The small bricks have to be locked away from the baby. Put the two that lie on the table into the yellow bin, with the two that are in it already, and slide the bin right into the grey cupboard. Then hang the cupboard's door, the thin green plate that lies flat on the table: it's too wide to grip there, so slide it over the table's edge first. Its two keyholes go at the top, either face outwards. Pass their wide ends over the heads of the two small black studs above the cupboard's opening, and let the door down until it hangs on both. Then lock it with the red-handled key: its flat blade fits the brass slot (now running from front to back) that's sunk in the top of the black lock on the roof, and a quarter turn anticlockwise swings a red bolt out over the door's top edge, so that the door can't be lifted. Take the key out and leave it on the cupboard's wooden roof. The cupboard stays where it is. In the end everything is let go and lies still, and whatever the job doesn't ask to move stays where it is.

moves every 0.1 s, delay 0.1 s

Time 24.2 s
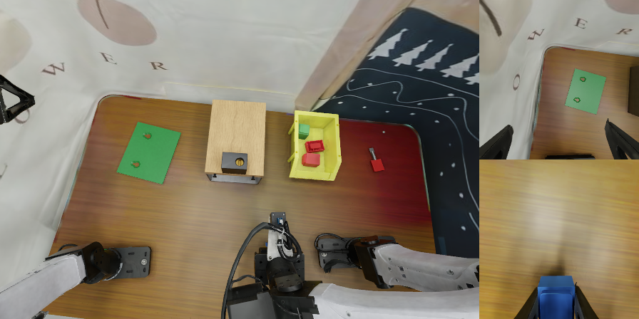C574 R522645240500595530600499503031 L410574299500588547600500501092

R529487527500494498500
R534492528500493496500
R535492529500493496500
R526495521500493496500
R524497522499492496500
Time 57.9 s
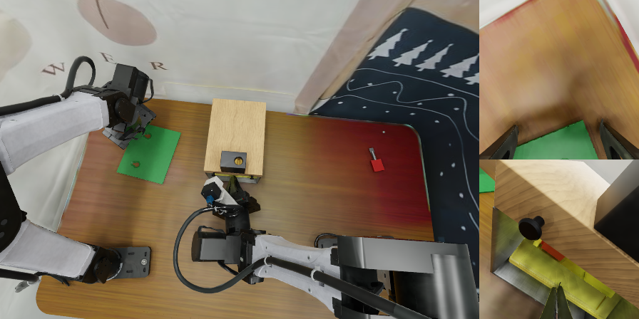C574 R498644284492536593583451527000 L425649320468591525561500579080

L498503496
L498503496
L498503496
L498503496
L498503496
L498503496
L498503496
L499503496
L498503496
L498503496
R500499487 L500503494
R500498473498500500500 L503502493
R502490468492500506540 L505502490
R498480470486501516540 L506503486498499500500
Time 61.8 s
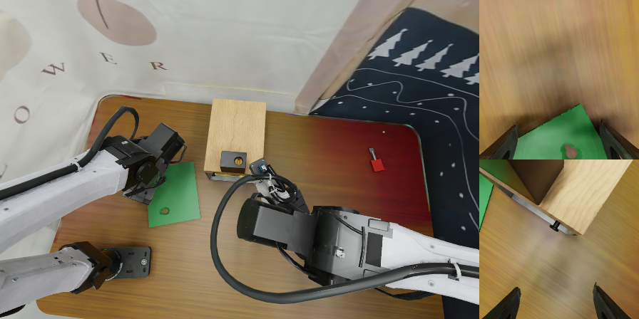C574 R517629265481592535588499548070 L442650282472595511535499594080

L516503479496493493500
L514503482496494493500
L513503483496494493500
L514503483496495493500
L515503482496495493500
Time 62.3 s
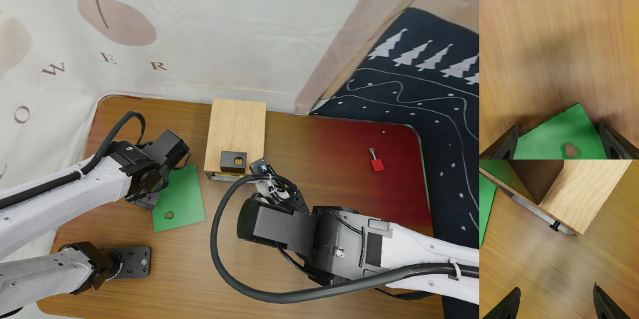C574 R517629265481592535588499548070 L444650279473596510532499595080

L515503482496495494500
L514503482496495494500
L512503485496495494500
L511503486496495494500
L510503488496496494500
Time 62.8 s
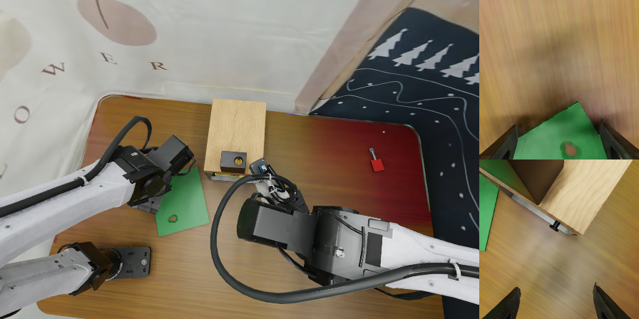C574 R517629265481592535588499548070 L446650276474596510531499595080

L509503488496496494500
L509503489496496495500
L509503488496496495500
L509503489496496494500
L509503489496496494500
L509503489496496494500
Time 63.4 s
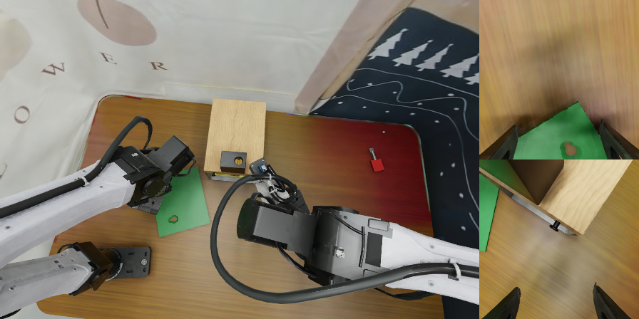C574 R517629265481592535588499548070 L447650276474596510531499595080

L509503489496496495500
L508503488496497495500
L509503489496496495500
L509503489496496494500
L509503489496496494500
L500501496498498497500
L490499502500500500500
L487498503
L484496503
L486491503
L489486504
L494478504
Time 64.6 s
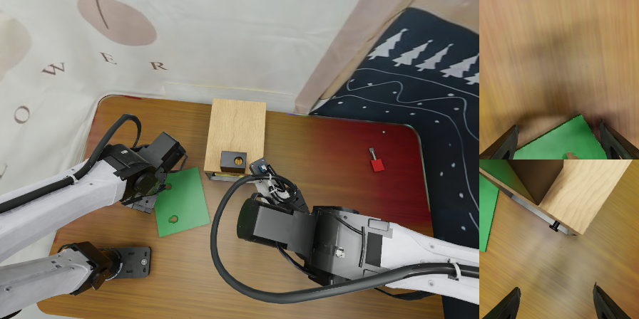C574 R517629265481592535588499548070 L443649276474596508531500595080

L498471506
L506472504505508499469
L513476501507515498469
L515480493507521499486
L515483489506524500500
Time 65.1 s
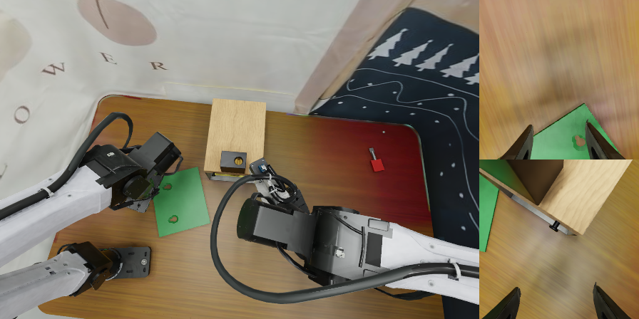C574 R517629265481592535588499548070 L443643274476596510540501592050

L511486485505525502500
L510487485504525502500
L510487485505525502500
L511487485505525502500
L511487484505525502500
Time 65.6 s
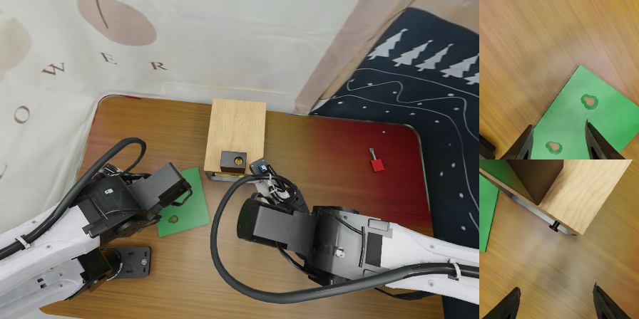C574 R517629265481592535588499548070 L449639266481596521568498573050

L511487484505524502500
L511486483505524501500
L512486482505524501500
L513486480505524500500
L513485479506523500500
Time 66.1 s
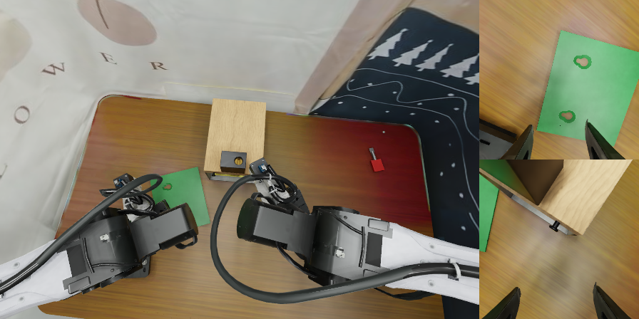C574 R517629265481592535588499548070 L454635257489595528590498544050

L515483478506523500500
L517482477506522499500
L521479476506521497500
L525476474505521495500
L526476471505520495500
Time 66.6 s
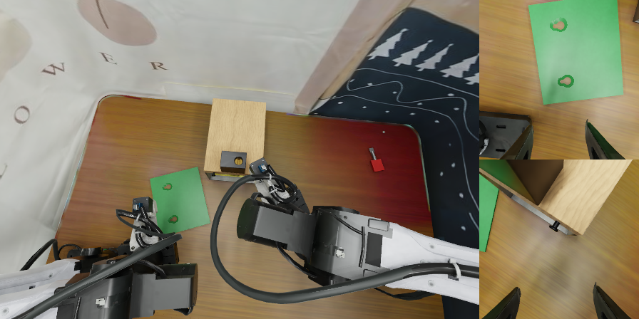C574 R517629265481592535588499548070 L458632245496594533600501508050

L526476469504520495500
L519481480504511495500
L519480479503511494500
L520478474503513495500
L520479477502511494500
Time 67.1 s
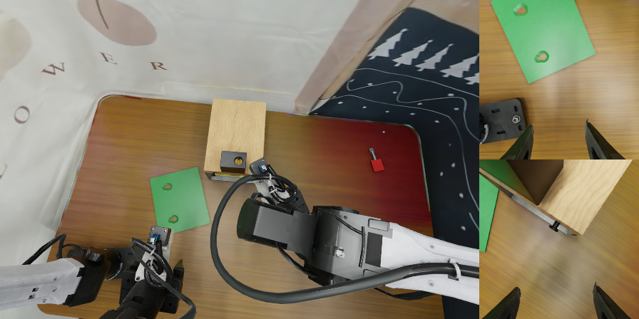C574 R517629265481592535588499548070 L464628234504593535599502483050

L520479475502512495500
L521478472503514495500
L521480474502513495500
L521479472502513495500
L521477469502516496500
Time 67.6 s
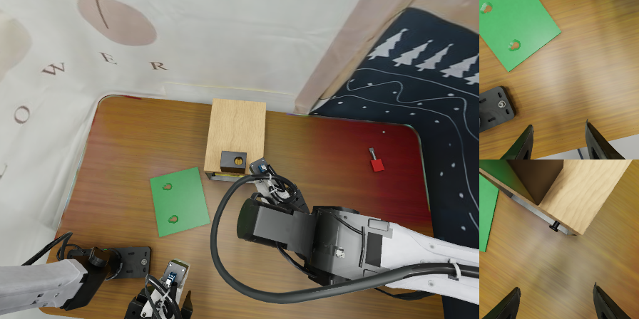C574 R517629265481592535588499548070 L471623222513593535592502461050

L520479472502515495500
R485501500501502499500 L518480474502515496500
R470502500502504498500 L518480475502515496500
R460503499503506498500 L519478471502516496500
R473501499503506499500 L515481480501512496500
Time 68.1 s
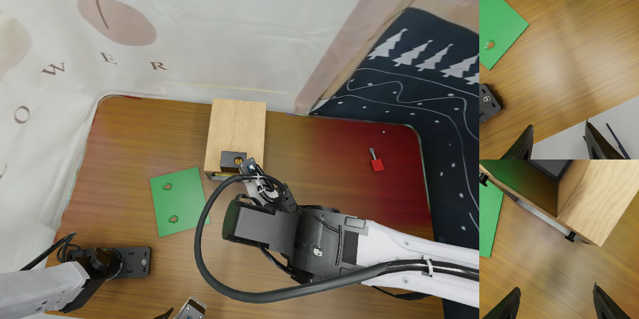C574 R511629266484592536588496547070 L476619210520592532582502443050

R473500499503507500500 L515481480502512496500
R468499499503508499500 L516480477502513497500
R459501499504508499500 L519479471502516497500
R472502499503506500500 L514482480501512496500
R473502501503507500500 L509486490501508496500
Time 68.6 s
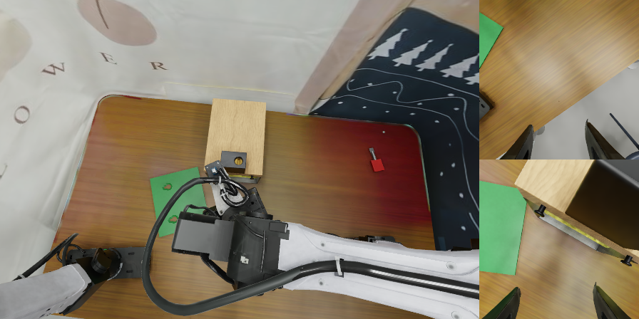C574 R496630266490591540591492541070 L481615200525592529572503430050

R468501502503507499500 L507488496501504496500
R460503501503507499500 L507488497500502496500
R460506503503507500500 L507488497500501495500
R460506507503507500500 L506488497500501495500
R465506509502506501500 L505490498500501496500
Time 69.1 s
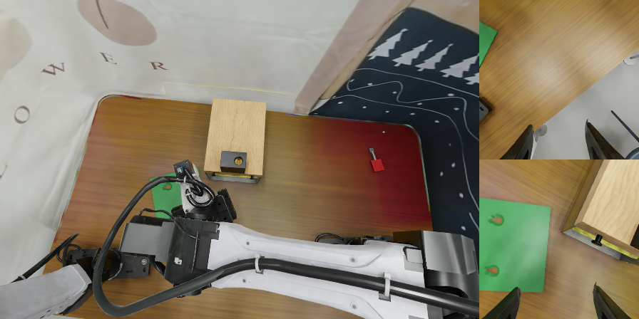C574 R481631267495590543593489534070 L482614199527592529569503427050

R467509514501505501500 L502494500
R469510519500505501500 L501496500
R472511520500504501500 L500497500
R478514528499504502500 L500498500
R480515531498502503500
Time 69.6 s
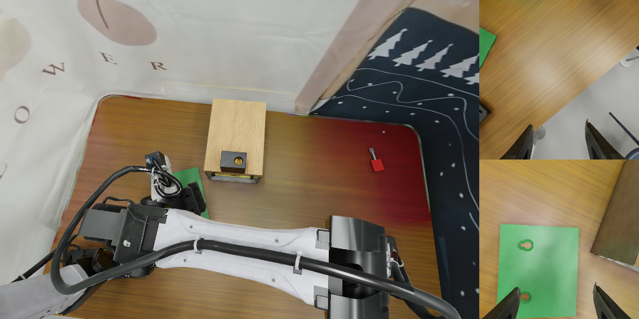C574 R467634272495589544595490529070 L483612199529591529568502427050

R482516532497501503500
R486513522496500502500
R489513516496498501500
R488512514496498501500
R489512515496498501500
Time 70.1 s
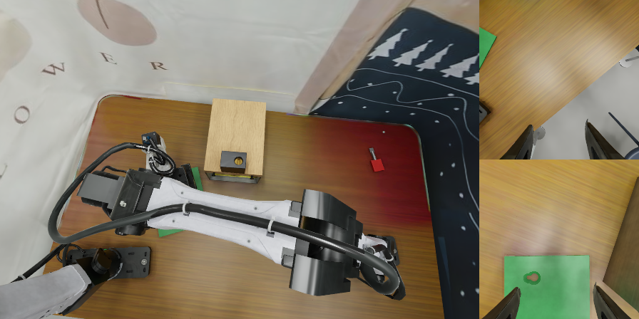C574 R460638284493590543596495526070 L483612199530591529568501427050

R491512514496499501500
R493511511497499501500
R493510508497498501500
R493509507497498501500
R494509508497499501500
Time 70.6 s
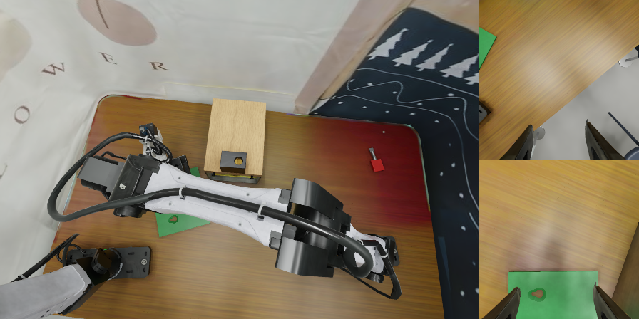C574 R457640288491591541596497526070 L483612199530591529568501427050

R494509509497499501500
R495510508497499501500
R496509505
R497508502
R498507501
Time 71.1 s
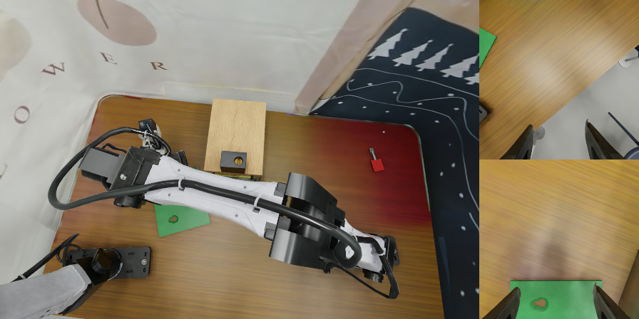C574 R456641291490591540596499526070 L483612199530591529568501427050

R498506501
R499506501
R499506501
R499506501
R500505501
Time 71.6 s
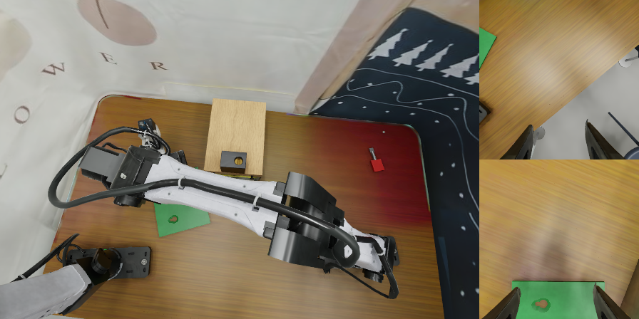C574 R455641291489591539596499527070 L483612199530591529568501427050

R500503500
hold
hold
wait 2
R499507501
R499514501
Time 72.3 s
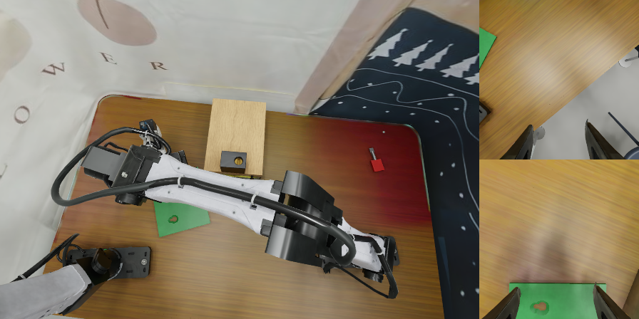C574 R455643291490592538596499527070 L483612199530591529568501427050

R502519501
R507525499499500496500
R510527498499500495500
R510526498499500495500
R510523498499500495500
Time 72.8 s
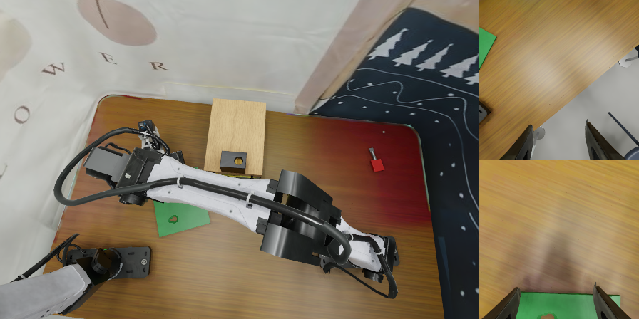C574 R452646292485591540596503527070 L483612199530591529568501427050

R510519498499500495500
R510519498499500495500
R510520498499500495500
R510521498499500495500
R511519498499500495500
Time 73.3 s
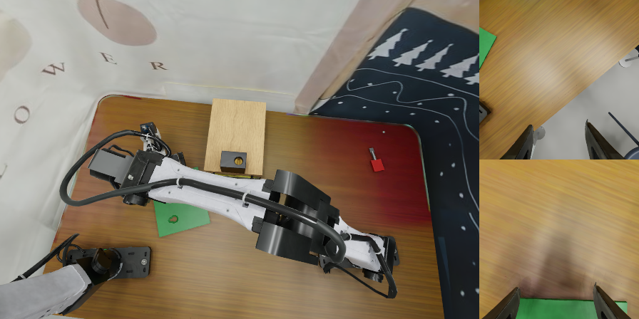C574 R452648292486591540596503528070 L483612199530591529568501427050

R511516498499501495500
R510513498499501496500
R510512498499501496500
R510512498499501496500
R510512498499501496500
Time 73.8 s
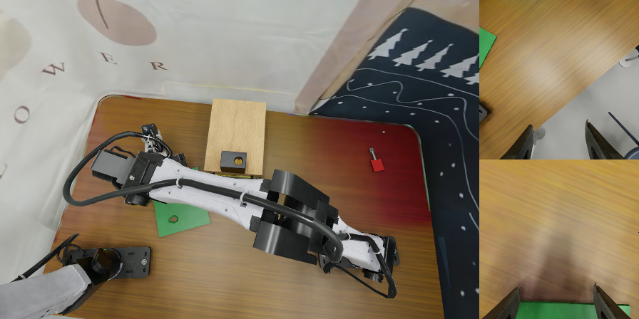C574 R452650292486591539596502528070 L483612199530591529568501427050

R508509499499501497500
R505506500
R503503500
R502502500
R501502500
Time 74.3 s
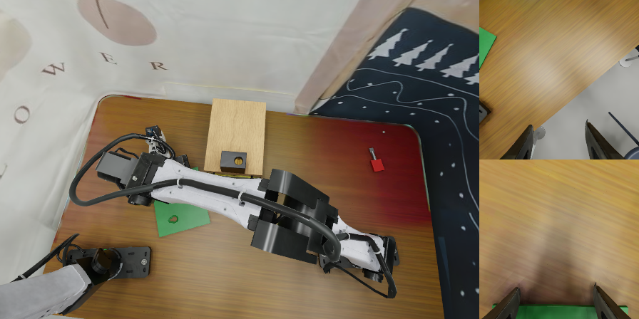C574 R454652292489592539596500527070 L483612199530591529568501427050

R501502500
R501502500
R501502500
R501502500
R501502500
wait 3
R502502497 L506502496505506500500
R502503495 L513505491509513500500
R503503490500498499500 L518507488514518500500
R504503486500496499500 L523507485516521499500
R505503479500493499500 L526504485517522497500
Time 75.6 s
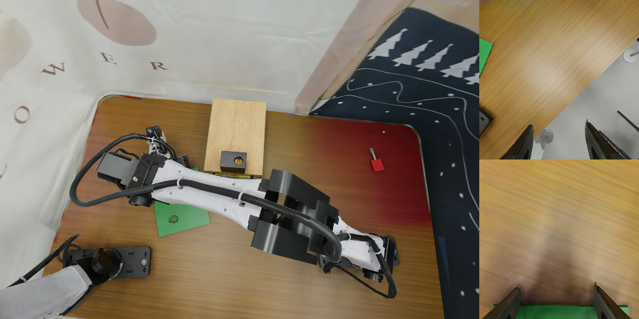C574 R454652292488591540596501527070 L485615197531590532559508420050

R506503473498490498500 L528501484517523496500
R506503468497488497500 L528500484517523496500
R504503464496486497500 L528500484518523496500
R504503460496484497500 L528500484518523496500
R503503457495482497500 L528501484518523496500
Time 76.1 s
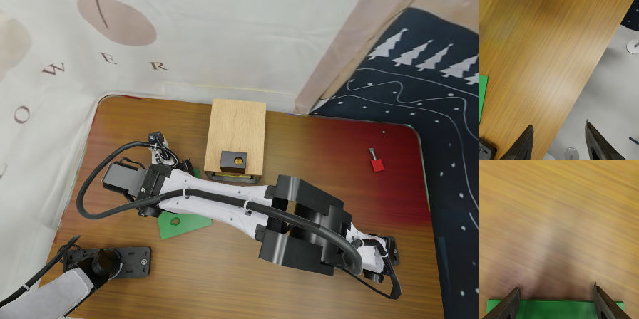C574 R456652289486589543595500531070 L493618191541583538536523410050

R503503455495481497500 L527501484519523497500
R504503454494481498500 L526501484519523497500
R505503454494481498500 L525501483520523497500
R505504454493481497500 L524500483520523497500
R506504455494482497500 L522502484521523498500
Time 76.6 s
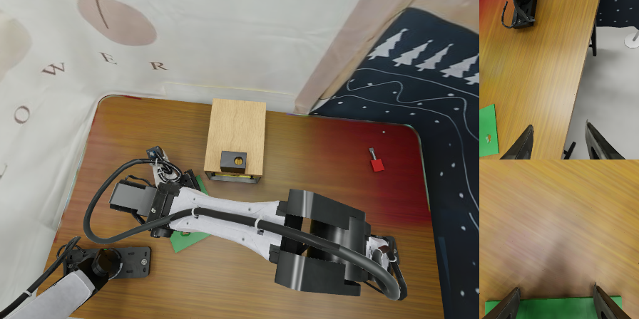C574 R458652281481589542591499542070 L500621186553576538513537408050

R507504455494483498500 L521503485521522498500
R509504455494484498500 L520505486523522499500
R510504456493484497500 L517508487524522499500
R511504457493485497500 L516510488525522500500
R512504458494486497500 L514510488525522500500
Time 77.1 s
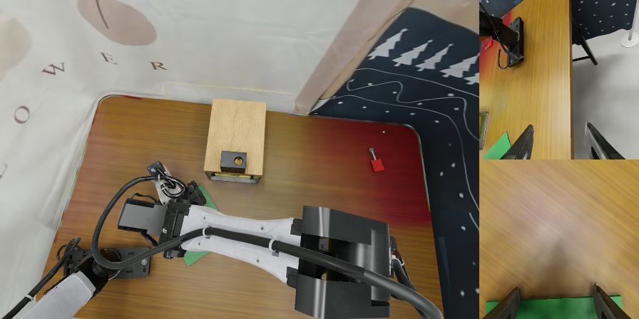C574 R461652272477589540586499552070 L509621178566567534491553416050

R513504458494487498500 L514509488525522500500
R513504458494488498500 L513510488526521501500
R515504459494489497500 L512511488526521501500
R515505460494490497500 L512512487526521501500
R516504461494491498500 L510513487527521501500
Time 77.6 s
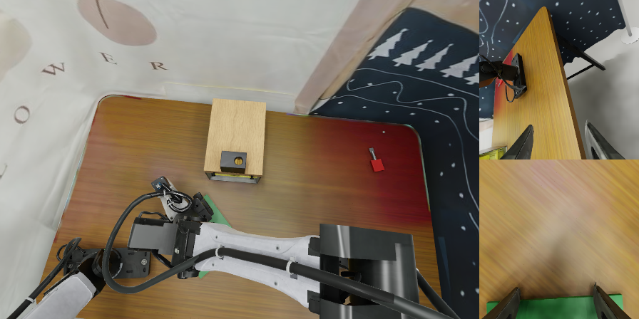C574 R466652263475589538581498558070 L516624171578557527471571436050

R517505462494492498500 L510513486527521501500
R518505462494494498500 L510514487527521501500
R518505463494495498500 L510514486526521501500
R519505463494496498500 L509515486526520502500
R520505464494497498500 L510517486526520503500
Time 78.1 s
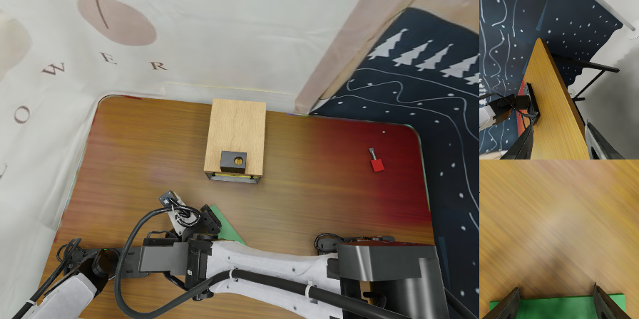C574 R471652256474589538580498560070 L521625165586548518461584463050

R521505464494497498500 L510519485525521503500
R521505465494497497500 L511519484524522503500
R521505465494497497500 L506518488519516504500
R521505465494497497500 L504517495514510504500
R521505465493496497500 L503513499507504503500
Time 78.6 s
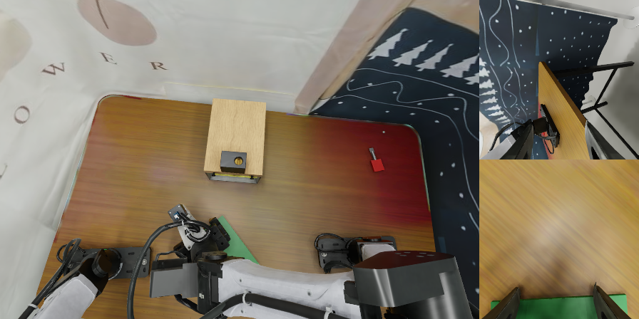C574 R476652248474589539581498558070 L524627158589544508456590495050

R521505465493495497500 L503511500504502502500
R521505465493494497500 L503511501
R521505464493494497500 L503511501
R521505464494493497500 L503509501
R521505464493493497500 L502505500
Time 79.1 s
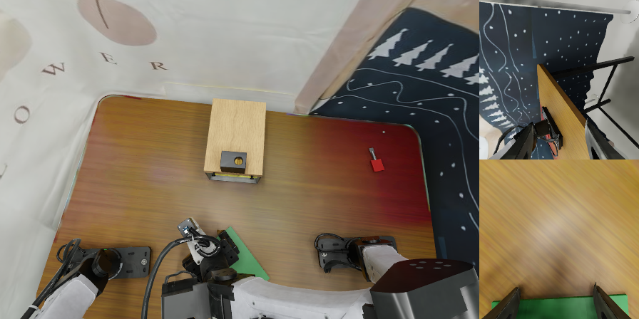C574 R481652241474588539581498559070 L524630158589546508454589501050

R522505464493492497500
R522505464493491497500
R522505464493490496500
R521505464493490496500
R517505470493491496500
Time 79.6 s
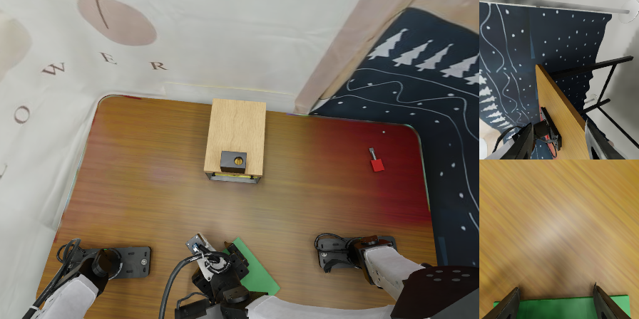C574 R487652234471588538578498563070 L525631158588546508454589501050

R517505471493491496500
R517505472493491496500
R518505471493490496500
R515505474493491496500
R514505476493492496500
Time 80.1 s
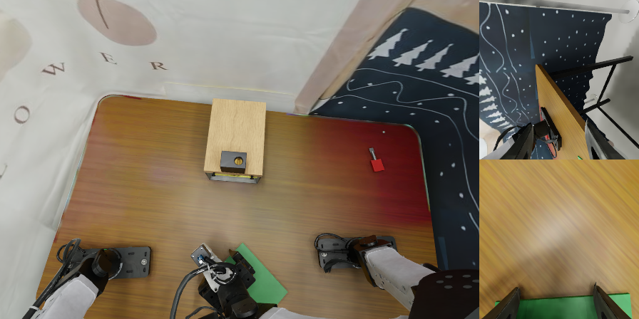C574 R490652229470588537575498566070 L525631158588546508454589501050

R514505476493491496500
R515505474493490496500
R516505474492490495500
R515505474492490495500
R514505477493491495500
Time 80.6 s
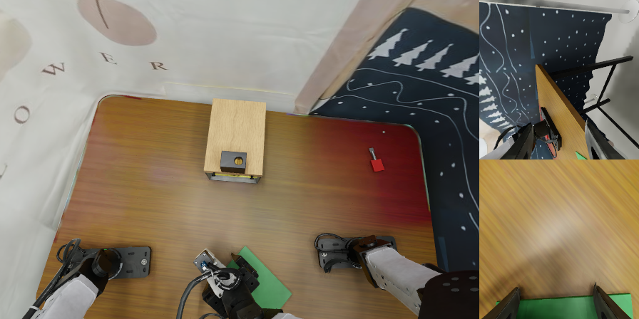C574 R491652227468588536573498568070 L525631158588546508454589501050

R512505479493492495500
R511505480493493496500
R511505481493493496500
R511505481493493495500
R511505481493493495500
R509505483493494496500
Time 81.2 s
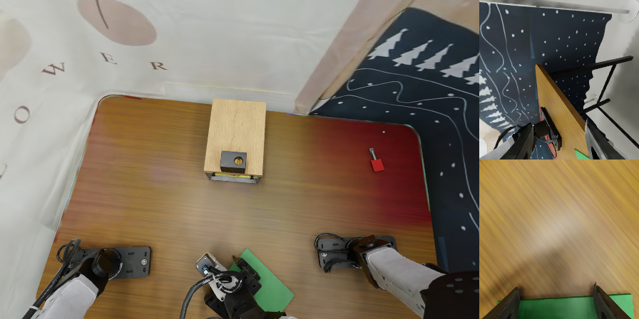C574 R492652225468588535571498570070 L525631158588546508454589501050

R509505485493494496500
R509505485494494496500
R507505487494495496500
R505504490496497497500
R504504493496498497500
